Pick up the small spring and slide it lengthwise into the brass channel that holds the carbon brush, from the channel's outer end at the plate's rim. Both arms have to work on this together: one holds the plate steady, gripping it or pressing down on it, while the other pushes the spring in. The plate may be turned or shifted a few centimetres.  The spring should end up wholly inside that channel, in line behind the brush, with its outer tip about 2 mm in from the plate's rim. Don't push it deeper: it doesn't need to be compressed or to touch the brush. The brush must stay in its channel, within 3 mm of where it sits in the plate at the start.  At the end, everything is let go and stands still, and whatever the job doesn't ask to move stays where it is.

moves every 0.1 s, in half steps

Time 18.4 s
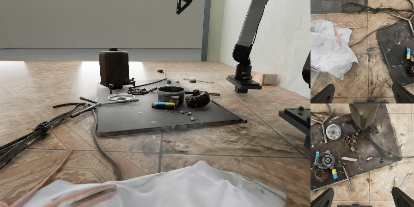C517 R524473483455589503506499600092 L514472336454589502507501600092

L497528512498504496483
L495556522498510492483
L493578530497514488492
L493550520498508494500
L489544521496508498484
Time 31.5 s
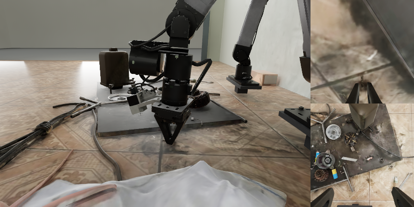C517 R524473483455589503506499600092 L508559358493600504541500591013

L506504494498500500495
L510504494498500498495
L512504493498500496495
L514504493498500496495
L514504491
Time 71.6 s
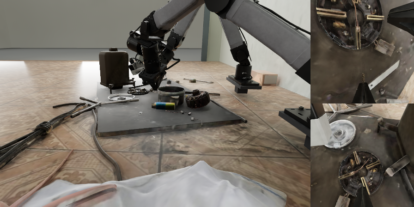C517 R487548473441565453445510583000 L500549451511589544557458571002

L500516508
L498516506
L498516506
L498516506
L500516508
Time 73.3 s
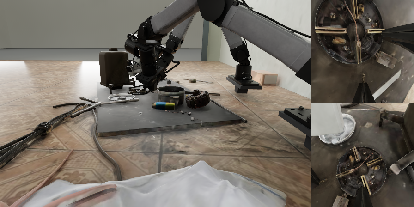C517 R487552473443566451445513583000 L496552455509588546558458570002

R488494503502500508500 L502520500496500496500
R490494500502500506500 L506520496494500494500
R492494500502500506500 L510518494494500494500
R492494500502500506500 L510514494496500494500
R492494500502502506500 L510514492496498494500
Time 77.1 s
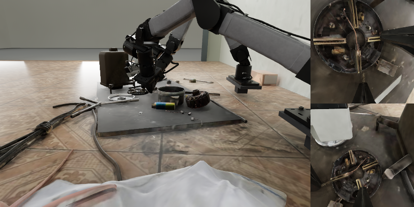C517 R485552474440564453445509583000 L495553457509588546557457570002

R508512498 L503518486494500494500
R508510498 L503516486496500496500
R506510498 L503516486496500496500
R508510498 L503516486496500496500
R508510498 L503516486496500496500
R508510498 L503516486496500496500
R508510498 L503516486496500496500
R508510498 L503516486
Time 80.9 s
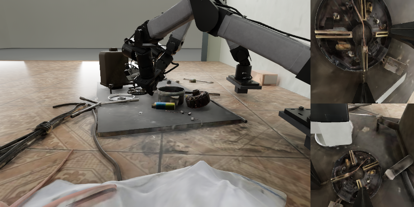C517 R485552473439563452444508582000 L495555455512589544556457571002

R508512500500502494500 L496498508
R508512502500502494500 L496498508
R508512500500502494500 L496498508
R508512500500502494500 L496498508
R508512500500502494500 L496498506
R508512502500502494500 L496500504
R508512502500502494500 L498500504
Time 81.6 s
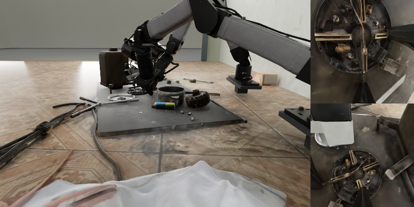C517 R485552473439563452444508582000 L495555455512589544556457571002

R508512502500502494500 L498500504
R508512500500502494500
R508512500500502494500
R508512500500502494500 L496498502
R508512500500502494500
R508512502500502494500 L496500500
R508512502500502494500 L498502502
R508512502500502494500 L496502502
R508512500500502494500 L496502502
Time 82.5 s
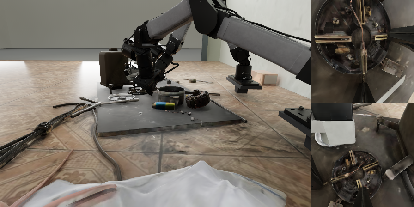C517 R485552473439563452444508582000 L495555456512589545556457570002

R508512500500502494500 L496502502
R508512500500502494500
R508512502500502494500 L500502502
R508512502500502494500 L500502502500498498500
R508512500500502494500
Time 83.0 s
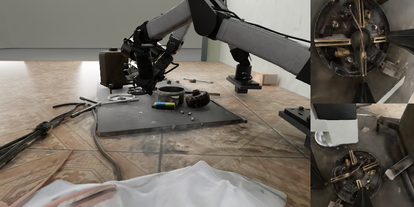C517 R485552473439563452444508582000 L494555456512588545556457570002

R508512500500502494500 L498502502
R508512500500502494500 L500502502
R508512502500502494500
R508512502500502494500
R508512500500502494500
R508512500500502494500
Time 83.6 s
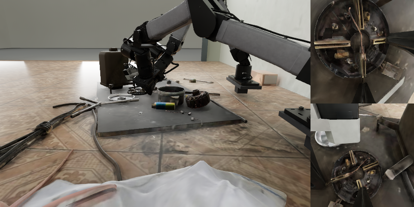C517 R485552473439563452444508582000 L494555457512588545556456570002

R508512500500502494500
R508512502500502494500
R508512502500502494500
R508512500500502494500
R508512500500502494500
R508512500500502494500
R508512502500502494500
R508512502500502492500
R508512502500502492500
R508512500500502494500
R508512500500502494500
R508512500500502492500
R508512502500502492500
R508512502500502492500
R508512502500502492500
R508512502500502492500
R508512502500502492500 L500502500
R508512502500502492500 L498502500
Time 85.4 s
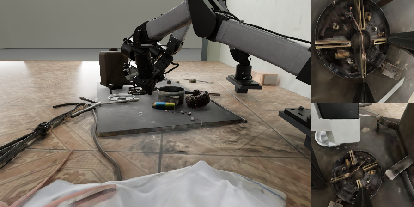C517 R485552473439563452444508582000 L494555457512588545556456571002

R508512500500502492500
R508512500500502492500 L496502500
R508512502500502492500 L496502502
R508512502500502492500 L496502502
R508512502500502492500 L496502502
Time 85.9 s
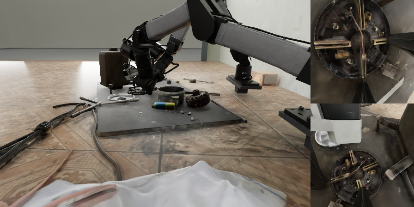C517 R485552473439563452444508582000 L494555457513589545555456571002

R508512502500502492500 L496502502
R508512502500502492500 L496502502502500502500
R508512502500502492500 L496502502
R508512500500502492500 L496502504
R508512500500502492500 L496502504
R508512502500502492500 L496502504
R508512502500502492500 L496502504
R508512502500502492500 L496502504
R508512502500502492500 L496502504
R508512502500502492500 L496502504
R508512502500502492500 L496502504
R508512500500502492500 L496502504
R508512500500502492500 L494502502
R508512502500502492500 L496502502
R508512502500502492500 L496502504
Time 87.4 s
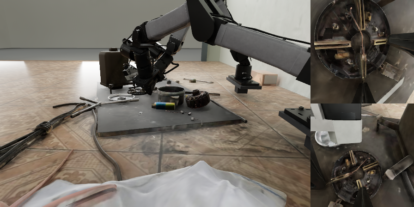C517 R485552473439563452444508582000 L494555457513589545555456571002

R508512502500502492500 L496500502
R508512502500502492500 L494500502
R508512502500502492500 L494498502
R508512502500502492500 L494498502
R508512500500502492500 L494498504
R508512500500502492500 L494496504
R508512500500502492500 L492496504
R508512502500502492500 L492496502
R508512502500502492500 L494496502
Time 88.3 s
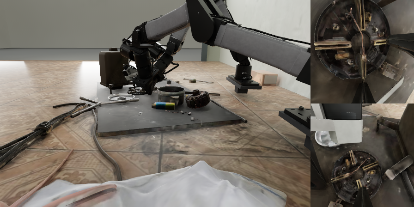C517 R485552473439563452444508582000 L494555457513588545555456571002

R508512502500502492500 L494496504
R508512502500502492500 L494496504
R508512502500502492500 L494496502
R508512502500502492500 L494496502
R508512502500502492500 L494496504
R508512502500502492500 L494496504
R508512500500502492500 L494496502
R508512500500502492500 L492494504
R508512502500502492500 L492494504
R508512502500502492500 L492492506502500506500
R508512502500502492500 L492492504
R508512502500502492500 L492492504
R508512502500502492500 L490492502
R506512502500502494500 L492492502
R506510502500502494500 L492492502
R506510500500502494500 L492494502
R506512500500502494500 L490492502
R506510500500502494500 L490492502
R506510502500502494500 L490492502
R506510502500502494500 L490492502
R506510502500502494500 L490492502
R506510500500502494500 L490492502
R506510500500502494500 L490492502
R506510502500502494500 L490492502502500506500
R506510502500502494500 L488492503502500506500
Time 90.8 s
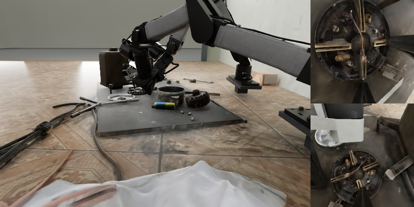C517 R485552473439563452444508582000 L493555457513588545555455571002

R506512502500502494500 L488492503502500506500
R506510500500502494500 L490492502
R506510500500502494500 L492494502
R506510500500502494500 L494494502
R506510502500502494500 L492492502
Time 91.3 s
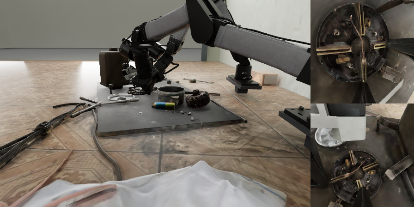C517 R485552473439563452444508582000 L493555458512588546555456571002

R506510502500502494500 L492492502
R506510502500502494500 L494492502
R506510500500502494500 L498492498
R506510500500502494500 L498492498
R506512500500502494500 L498492498
R506510502500502494500 L498492498
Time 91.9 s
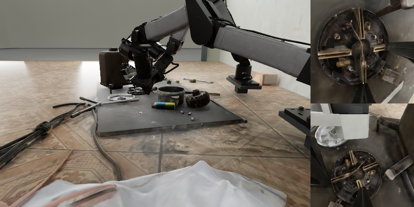C517 R485552473439563452444508582000 L492555458511588546556456570002

R506510502500502494500 L498492498
R506510502500502494500 L498492498
R506510500500502494500 L498492498
R506510500500502494500 L500492498
R506510502500502494500 L500492498
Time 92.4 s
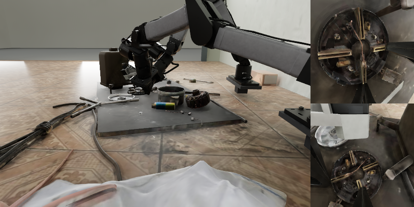C517 R485552473439563452444508582000 L492555458511588546556456570002

R506512502500502494500 L500494498
R506510502500502494500 L500492498
R506510500500502494500 L500494498
R506510500500502494500 L500494498
R506510500500502494500 L500492498
R506510502500502494500 L500492498
R506510502500502494500 L500494498
R506510502500502494500 L500492498
R506510500500502494500 L500492498
R506510500500502494500 L500494498
R506510502500502494500 L500492498
R506510502500502494500 L500492498
R506510502500502494500 L500494498
R506510500500502494500 L500494498
R506510500500502494500 L498492498500500502514
R506510500500502494500 L500492498500500502511
R506512502500502494500 L498494496498500502506
R506510502500502494500 L496498490496498504500
R506510502500502494500 L496498492496498504500
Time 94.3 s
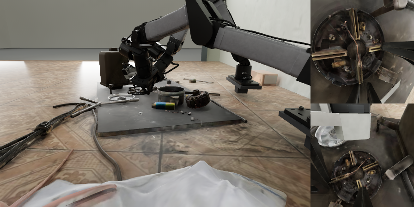C517 R485552473439563452444508582000 L493554459513587548556454569013

R506510500500502494500 L496498492496498504500
R506510500500502494500 L496498492496500504500
R506510502500502494500 L496498492496500504500
R506510502500502494500 L496498492496498504500
R506510502500502494500 L496498492496498504500
R506510500500502494500 L496498492496498504500
R506510500500502494500 L496498492494500504500
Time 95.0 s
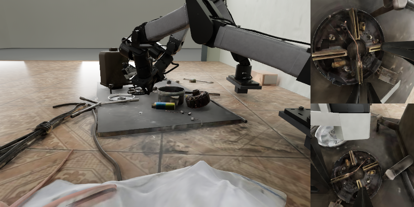C517 R485552473439563452444508582000 L493554459512587548556454569013

R506510500500502494500 L496498490494498504500
R506510502500502494500 L496498492494498504500
R506510502500502494500 L493496488
R506510502500502494500 L493496484
R506510500500502494500 L499494480496500502506
R506510500500502494500 L505492474496500502506
R506510500500502494500 L511490473494498502505
R506510502500502494500 L515486471492498504500
R506510502500502494500 L511484479492484502500
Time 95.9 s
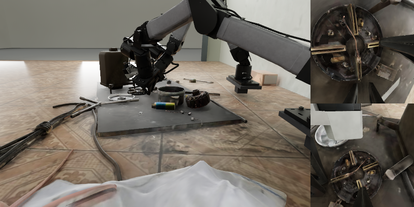C517 R485552473439563452444508582000 L494554458511586550556453568019

R506510502500502494500 L509482486494468500500
R506510500500502494500 L504480492496456500500
R506510500500502494500 L504476498498450500500
R506510500500502494500 L502474504500446502500
R506510502500502494500 L502472508502446502500
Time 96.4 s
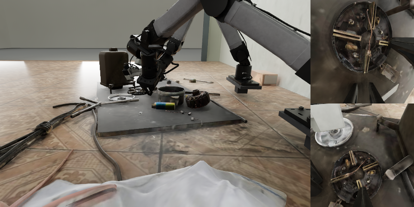C517 R485552473439563452444508582000 L495554456500586550537453580020

R506510502500502494500 L504472510502444502500
R506510502500502494500 L504472510504444500500
R506510500500502494500 L505472512504444502500
R506510500500502494500 L505472512506444502500
R506510502500502494500 L504474510506444502500
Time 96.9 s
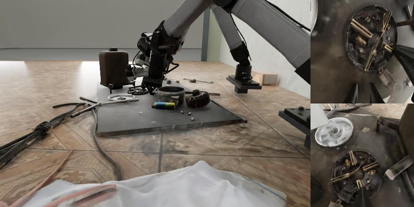C517 R485552473439563452444508582000 L496554458485586549510452587020

R506510502500502494500 L502478506506444502500
R506510502500502494500 L498480502504458502500
R506510500500502494500 L494482498502472502500
R506510500500502494500 L492484494502484502500
R506510500500502494500 L490486494500490504500
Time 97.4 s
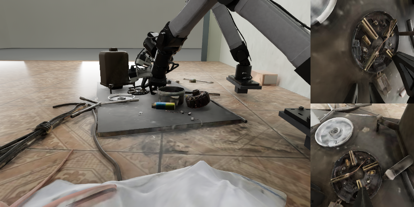C517 R485552473439563452444508582000 L496554459477585547493451587020

R506510502500502494500 L490488494500494504500
R506510502500502494500 L488490495500494504500
R506510502500502494500 L486490495500494506500
R506510500500502494500 L486492497500496506500
R506510500500502494500 L486494497500496506500
R506510502500502494500 L486494497500496506500
R506510502500502494500 L486494497500496504500
R506510502500502494500 L486494497500496504500
R506510500500502494500 L486494497500496504500
R506510502500502494500 L486494497500496504500
R506510500500502494500 L486494497500496504500
R506510502500502494500 L486494497500496504500
R506510500500502494500 L488494497500496504500
R506510502500502494500 L488494499
R506510500500502494500 L492494500
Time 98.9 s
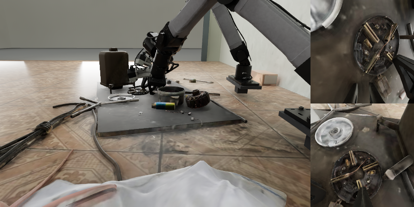C517 R485552473439563452444508582000 L495554459475585546492451587020

R506510502500502494500 L494494500
R506510500500502494500 L496494502
R506510502500502494500 L496494502
R506510500500502494500 L496494502
R506512502500502494500 L496494502
R506510502500502494500 L496494502
R506510502500502494500 L496494502
R506510500500502494500 L496494502
R506510500500502494500 L498494502
R506510502500502494500 L498494502
R506510502500502494500 L498494502
R506510502500502494500 L498494502
R506510500500502494500 L498494502
R506510500500502494500 L498494502
R506510500500502494500 L498494502
R506510502500502494500 L498494502
R506510502500502494500 L498496504
R506510502500502494500 L496496506
R506510500500502494500 L496496508
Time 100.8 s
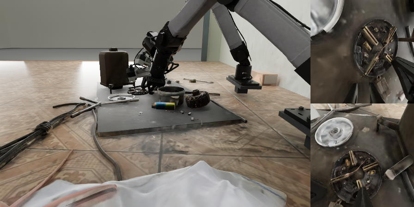C517 R485552473439563452444508582000 L494553459474585546492450586020

R506510500500502494500 L496498508
R506510500500502494500 L498502506
R506510502500502494500 L500504504
R506510502500502494500 L502506502
R506510502500502494500 L504506500
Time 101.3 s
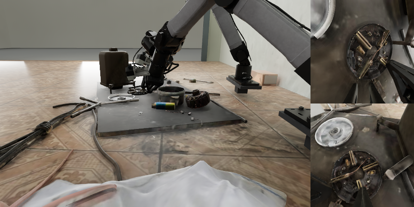C517 R485552473439563452444508582000 L493553461473584547493449586020

R506510500500502494500 L504506500
R506510500500502494500 L506506498
R506510500500502494500 L506506498
R506510502500502494500 L508508496
R506510502500502494500 L508508496
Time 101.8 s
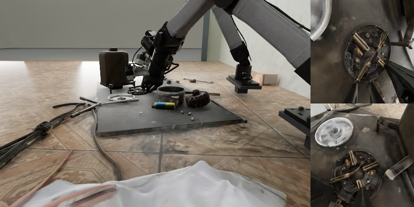C517 R485552473439563452444508582000 L492552462473583548493449586020

R506510502500502494500 L510508494
R506510500500502494500 L510508494
R506510500500502494500 L508508494
R506510500500502494500 L508508494
R506510502500502494500 L508508494
R506510502500502494500 L510508494
R506510502500502494500 L510508494
R506510502500502494500 L508506496
R506510502500502494500 L508506496
R506510500500502494500 L508506496
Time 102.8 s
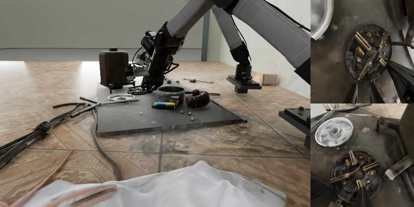C517 R485552473439563452444508582000 L492553461473584547492449586020

R506512500500502494500 L506506498
R506510500500502494500 L508506498
R506510502500502494500 L506504498
R506510502500502494500 L508504498
R506510502500502494500 L506504498
R506510500500502494500 L506504498
R506510500500502494500 L506504498
R506510500500502494500 L506504498
R506510502500502494500 L506504498
R506510502500502494500 L506504498
R506512502500502494500 L506504498
R506510500500502494500 L504502500
R506510500500502494500 L504502500
R506510500500502494500
